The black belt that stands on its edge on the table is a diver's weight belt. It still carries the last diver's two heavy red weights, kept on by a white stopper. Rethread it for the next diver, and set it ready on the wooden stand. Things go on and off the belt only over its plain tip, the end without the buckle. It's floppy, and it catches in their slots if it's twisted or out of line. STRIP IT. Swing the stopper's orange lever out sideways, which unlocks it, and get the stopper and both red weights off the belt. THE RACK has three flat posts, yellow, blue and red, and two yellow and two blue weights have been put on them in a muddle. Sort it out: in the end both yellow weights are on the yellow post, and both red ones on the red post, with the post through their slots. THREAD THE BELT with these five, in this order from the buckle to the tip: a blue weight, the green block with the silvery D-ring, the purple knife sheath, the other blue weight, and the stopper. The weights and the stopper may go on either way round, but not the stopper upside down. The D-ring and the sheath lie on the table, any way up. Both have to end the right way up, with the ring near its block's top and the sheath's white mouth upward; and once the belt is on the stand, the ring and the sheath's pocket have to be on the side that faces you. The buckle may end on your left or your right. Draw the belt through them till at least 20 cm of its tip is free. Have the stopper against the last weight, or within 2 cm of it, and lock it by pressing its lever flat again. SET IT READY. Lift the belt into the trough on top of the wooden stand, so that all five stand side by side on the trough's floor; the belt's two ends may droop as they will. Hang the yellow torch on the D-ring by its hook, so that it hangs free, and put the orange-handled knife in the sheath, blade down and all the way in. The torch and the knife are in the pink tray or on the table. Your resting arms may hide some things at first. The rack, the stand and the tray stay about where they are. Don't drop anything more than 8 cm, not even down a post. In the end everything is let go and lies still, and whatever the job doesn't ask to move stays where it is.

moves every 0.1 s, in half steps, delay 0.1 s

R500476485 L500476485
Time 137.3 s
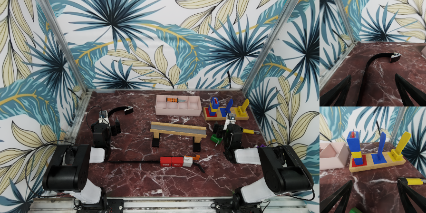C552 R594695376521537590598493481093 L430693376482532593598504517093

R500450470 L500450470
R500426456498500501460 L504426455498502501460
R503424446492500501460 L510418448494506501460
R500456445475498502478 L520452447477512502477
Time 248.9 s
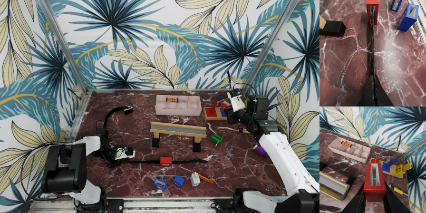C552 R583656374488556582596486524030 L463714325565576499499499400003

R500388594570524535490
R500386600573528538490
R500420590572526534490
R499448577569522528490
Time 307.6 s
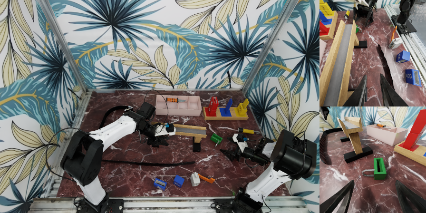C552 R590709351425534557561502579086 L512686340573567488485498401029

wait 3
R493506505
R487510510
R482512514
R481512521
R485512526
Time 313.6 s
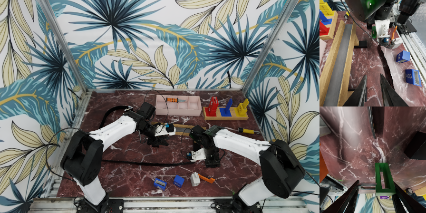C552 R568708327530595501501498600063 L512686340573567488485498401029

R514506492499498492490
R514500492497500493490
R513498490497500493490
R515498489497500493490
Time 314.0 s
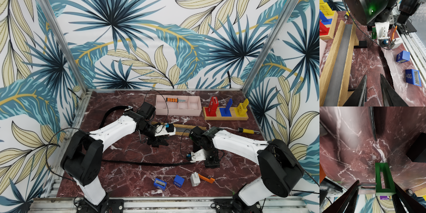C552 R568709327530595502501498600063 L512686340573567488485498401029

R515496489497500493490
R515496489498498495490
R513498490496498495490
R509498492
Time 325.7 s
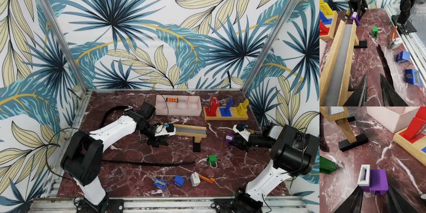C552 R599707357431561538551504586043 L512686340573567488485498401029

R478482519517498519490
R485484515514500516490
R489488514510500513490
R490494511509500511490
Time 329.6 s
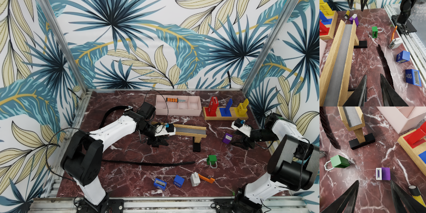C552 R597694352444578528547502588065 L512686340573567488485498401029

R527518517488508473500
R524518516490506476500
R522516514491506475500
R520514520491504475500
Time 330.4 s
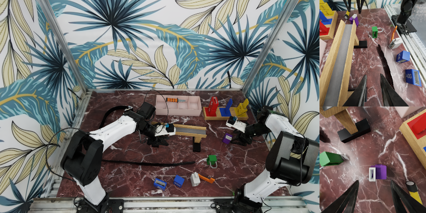C552 R599698355459589519549504587065 L512686340573567488485498401029

R517502508501504488500
R517502508502504490500
R515502509502502490500
R512500508503502492500
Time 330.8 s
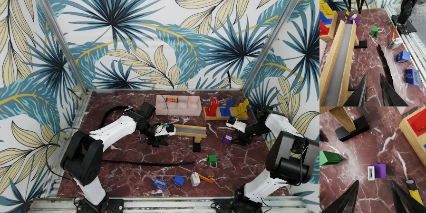C552 R600698356461590519550503587065 L512686340573567488485498401029

R509500505
R506498504
hold
hold
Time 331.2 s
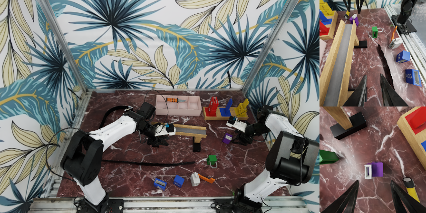C552 R601698356463591520551501586065 L512686340573567488485498401029

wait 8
R488520507502500499500
R479542516504500498500
R472562517
R473574512
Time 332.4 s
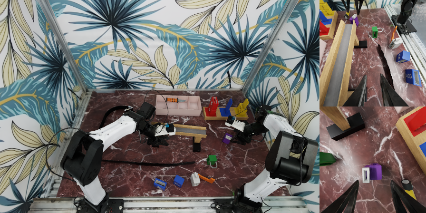C552 R599700358464591522550499587065 L512686340573567488485498401029

R486558508
R496542506
R503526501
R500524496
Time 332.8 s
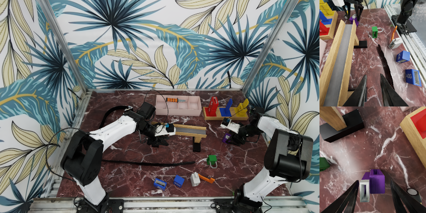C552 R597705360464590523550498587065 L512686340573567488485498401029

R500526491493502499500
R500526489493502499500
R499522487494500501460
R498516490496500500460
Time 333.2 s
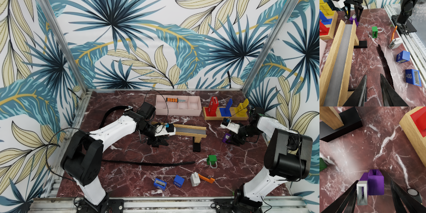C552 R597707360465591523551498586056 L512686340573567488485498401029

R498506496498500501460
R499506498498500501460
R499506498498500501460
R499506498498500501460
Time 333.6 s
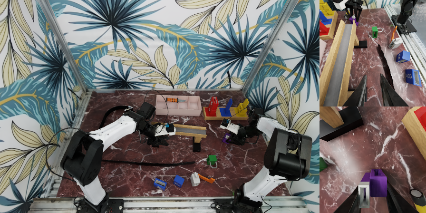C552 R597708359464591522551499586043 L512686340573567488485498401029

R494490485497494499490
R486474473497488499490
R474474446497474499490
R463474422497462499490
R468474427499466498490
R467474425502462499490
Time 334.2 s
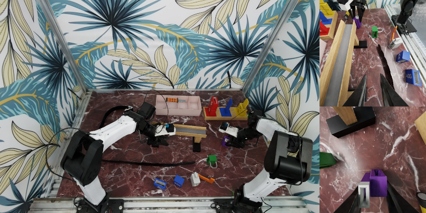C552 R593707351462591515540502591043 L512686340573567488485498401029

R467476425502458499490
R471478434503462501490
R471478430503462501490
R472478431503462503490
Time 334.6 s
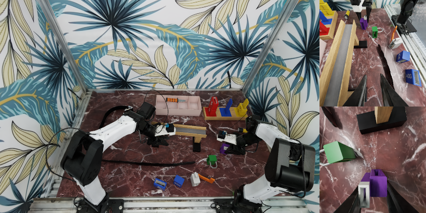C552 R589707341461592508525502597043 L512686340573567488485498401029

R472478431503464503490
R472482440503466503490
R474488450505472502490
R475490458503476503490
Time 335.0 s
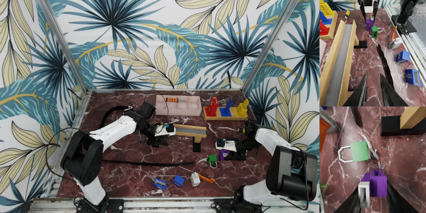C552 R585707333459591503511502599043 L512686340573567488485498401029

R481488467504480500490
R486486478504486500490
R486488484504490500490
R486492489504494500490
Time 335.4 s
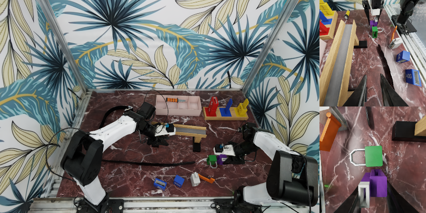C552 R582708329459591500503502600043 L512686340573567488485498401029

R484494494504494500490
R483496496
R486498498
R489498496
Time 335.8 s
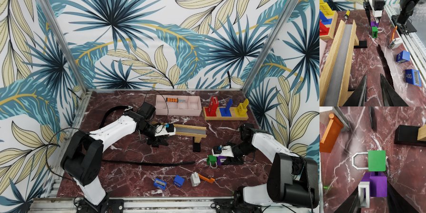C552 R580708328459591500499500600043 L512686340573567488485498401029

R494498496
R496498495
R496498495
R496498495
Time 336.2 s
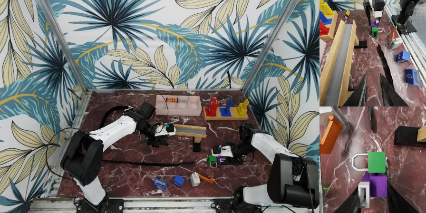C552 R580708328459591500500500600043 L512686340573567488485498401029

R496498495
R496498495
R496498495
R496498495
R498498496
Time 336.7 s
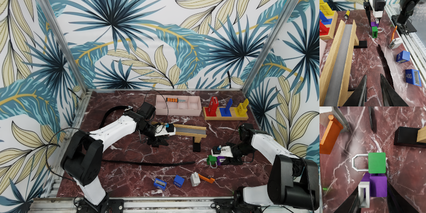C552 R580708328460591501500499600043 L512686340573567488485498401029

R498498496
R498498496
R498498496
R498498496
R498498496
R498498496
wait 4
R502498504
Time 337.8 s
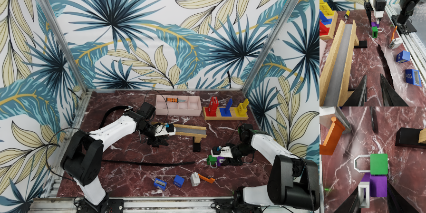C552 R579708327459591500500500600043 L512686340573567488485498401029

R502498505
R502498505
R502498505
R502498505
R502498505
R502498505
R501498506
R501498506504500498538
R501498506504500498538
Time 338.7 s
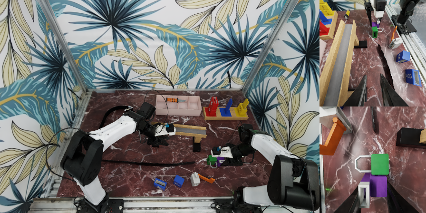C552 R579708327459591499500501600045 L512686340573567488485498401029

R502498505502500499532
R502498505
R502498504
R502498504
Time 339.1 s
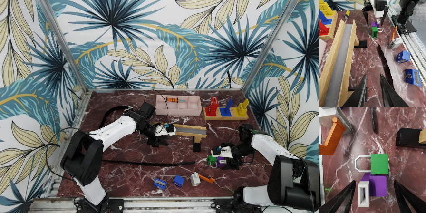C552 R579708327459591500500500600079 L512686340573567488485498401029

R502500504
R508486503
R514472502
R519460498
R520456491
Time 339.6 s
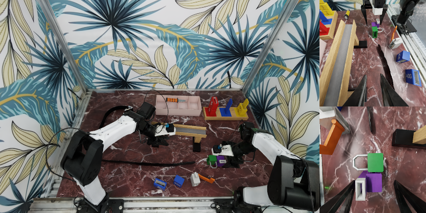C552 R580705329459591502500498600079 L512686340573567488485498401029

R522448481
R523440479
R490448467492504492500
R454460455490510487500
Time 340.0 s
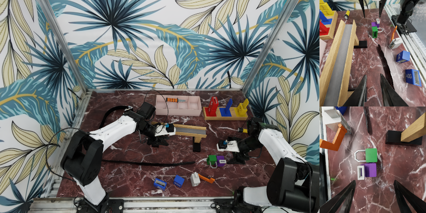C552 R584696331460591504502496600079 L512686340573567488485498401029

R430472446486514482500
R427482445481524482500
R433496447478534479500
R446500456480536478500
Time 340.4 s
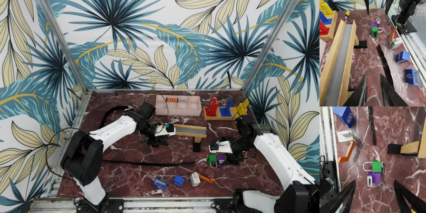C552 R570689324468595503501497600079 L512686340573567488485498401029

R447498460483540477500
R445496465484542474500
R447490473490540476500
R444486481493540475500
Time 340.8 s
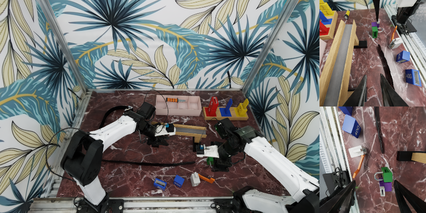C552 R560688317477597499509504599079 L512686340573567488485498401029

R442488482493542475500
R436488478492542473500
R457492486495536478500
R458490488497536477500
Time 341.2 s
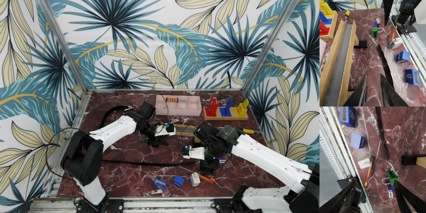C552 R547686313487599497521506598079 L512686340573567488485498401029

R453490483497534477500
R435486476496532476500
R453492482497526479500
R454494481497528477500
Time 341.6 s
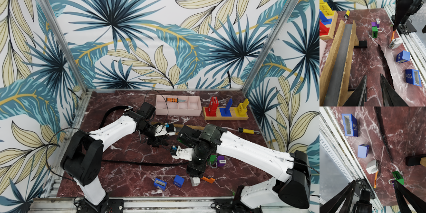C552 R535683309497600495534506594079 L512686340573567488485498401029

R451496478495530474500
R434496474494530472500
R454502479497524477500
R479532483496520476474
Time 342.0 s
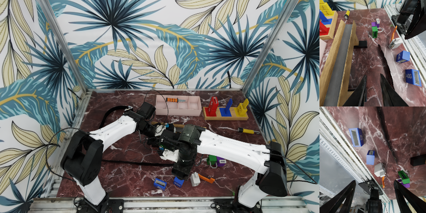C552 R524682306506599492544505589079 L512686340573567488485498401029

R497552488496516476474
R494564492496512476485
R488564492496508480500
R492544497499506487500
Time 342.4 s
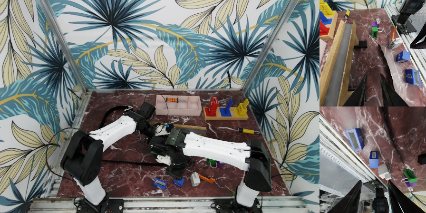C552 R523688304515598488550502586053 L512686340573567488485498401029

R497538499500504491500
R502536499499502494500
R504542498499500492500
R505542498498500490500
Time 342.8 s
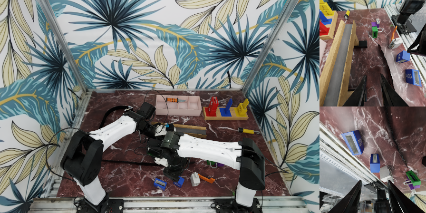C552 R522692304517598488552501585053 L512686340573567488485498401029

R504540498499500492500
R506536499499500492500
R506536499499500492500
R508536499499498492500
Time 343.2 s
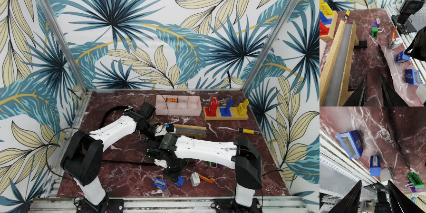C552 R521696304519597487552501585053 L512686340573567488485498401029

R508532499499498492500
R508526499499500492500
R508520499499500494500
R508518499499500494500
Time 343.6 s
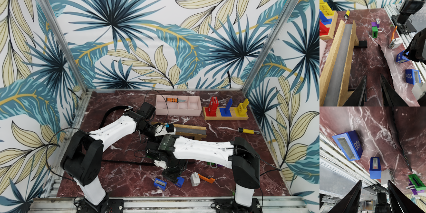C552 R521698304520597487552501585053 L512686340573567488485498401029

R510516498499498494500
R510516498499498494500
R508514499499498494500
R506510499
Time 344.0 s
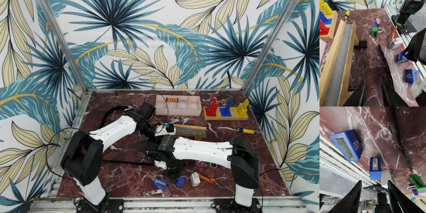C552 R522699304522597486552501585053 L512686340573567488485498401029

R502506499
hold
hold
hold
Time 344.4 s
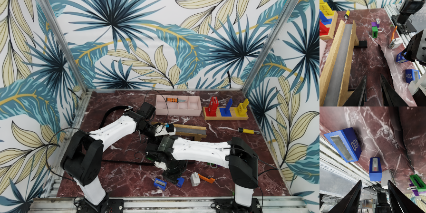C552 R522700303522596486552500585053 L512686340573567488485498401029

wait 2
R509524500502498499500
R516548497504494498500
R518564496504494498500
R508564499503496503500
R495540504503498507500
